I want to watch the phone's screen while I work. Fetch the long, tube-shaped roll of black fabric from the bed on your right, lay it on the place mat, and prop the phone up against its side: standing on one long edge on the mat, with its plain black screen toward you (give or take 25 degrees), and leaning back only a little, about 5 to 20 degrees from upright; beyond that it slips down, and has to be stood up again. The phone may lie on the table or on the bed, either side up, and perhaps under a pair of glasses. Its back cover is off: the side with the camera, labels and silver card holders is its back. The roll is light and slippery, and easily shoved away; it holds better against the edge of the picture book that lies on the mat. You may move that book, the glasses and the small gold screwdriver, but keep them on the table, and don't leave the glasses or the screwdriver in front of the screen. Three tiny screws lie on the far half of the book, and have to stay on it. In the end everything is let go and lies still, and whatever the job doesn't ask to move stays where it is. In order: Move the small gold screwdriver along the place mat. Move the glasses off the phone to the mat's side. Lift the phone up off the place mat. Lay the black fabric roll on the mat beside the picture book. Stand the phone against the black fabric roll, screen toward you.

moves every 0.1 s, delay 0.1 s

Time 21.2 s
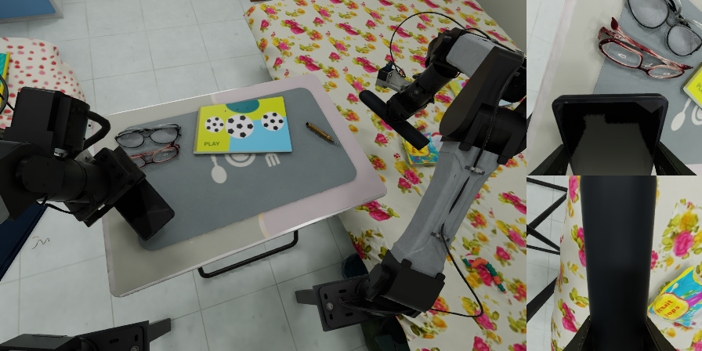C566 R603644362494600504580502560040 L446621293515592536565463566075

R453434482504477503490 L492470494523484483490
R446444479504477503490 L493472494521486483490
R436461472503477503490 L495477496517490486490
R430474467502478504490 L497480497514492489490
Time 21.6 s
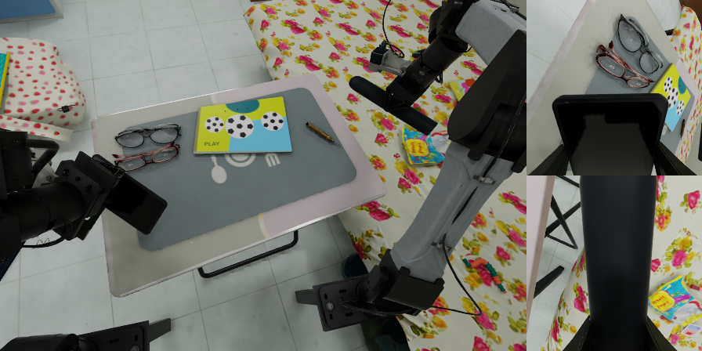C566 R588628356492600504565502576040 L443615291520578559547440565075

R426483465502479504490 L499484500509496492490
R425487466503479504490 L500487501506498495490
R425488465503480504490 L499489503504499497490
R426488464502480504490 L499490503504500498490
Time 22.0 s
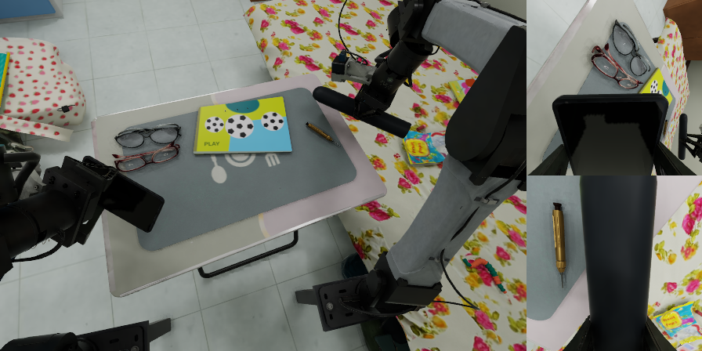C566 R563626346490600502545503589040 L443613290522575562541435563075

R427488464502481504490 L499490503505500499490
R427489464502482504490 L498490503505500499490
R428490463502483504490 L499491502504500499490
R428491463501484505490 L499495501
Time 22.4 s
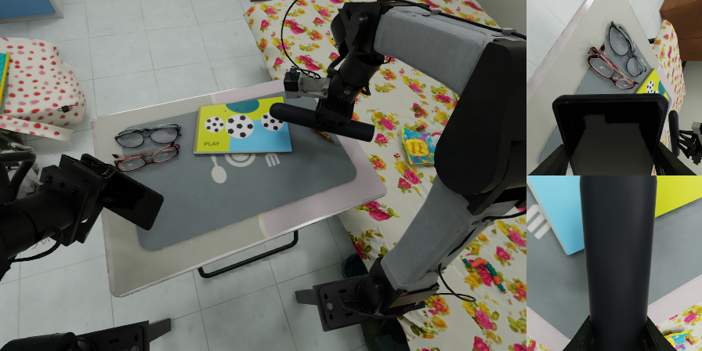C566 R539625336489599501523502597040 L443612290523573565540432562075

R430494462501485505490 L500497501
R431498463500485505490 L500497501
R439502465500486504490 L500498501
R445506468499487504490 L499498501
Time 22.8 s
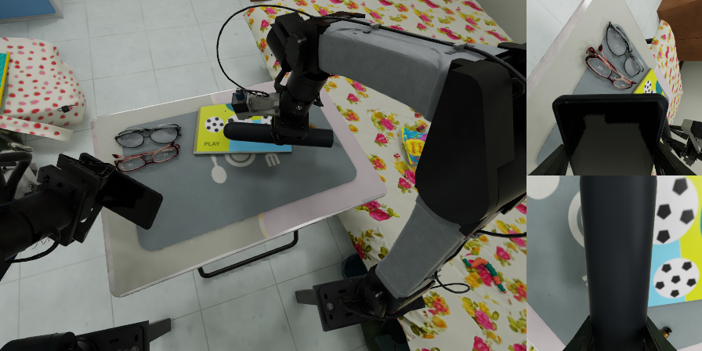C566 R515625326487599500502500600040 L443611291524572565540432561075

R460510474498491503490
R471515478497493502490
R486513485496497501490
R496509488496499500490
